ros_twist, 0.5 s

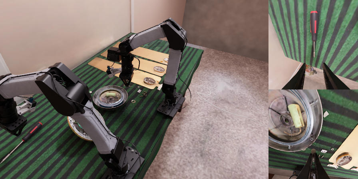R 249 -166 84, 1 0 -100, 37 -93 0, 9. L 418 386 123, 27 10 -96, -94 -18 -29, 45. Camera -240 488 700, 43 -65 -63, -83 -56 0

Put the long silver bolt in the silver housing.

right_twist: {linear: {x: 0.071, y: 0.218, z: -0.064}, angular: {x: 0.00, y: -0.01, z: 0.07}}
right_gripper: {position: 0.000}
left_twist: {linear: {x: 0.000, y: 0.000, z: 0.000}, angular: {x: 0.00, y: 0.00, z: 0.00}}
left_gripper: {position: 0.045}
